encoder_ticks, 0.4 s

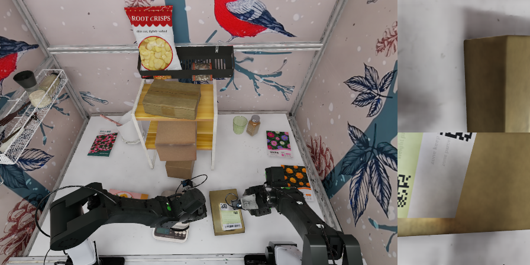R joints -1 66 26 -31 -24 -101, 217 -240 52, 32 40 -86, 90 16 40, 46. L joints -66 102 49 1 -7 -72, 192 -69 38, 36 -50 -78, 4 -83 55, 0. Camera -128 -56 876, 65 0 -76, -1 -100 -1
2041,2796,2349,1697,1774,899,46,1302,3213,2611,2057,1963,1233,0

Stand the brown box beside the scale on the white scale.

2086,2804,2312,1718,1737,1007,46,1273,3270,2676,2048,1965,1252,0
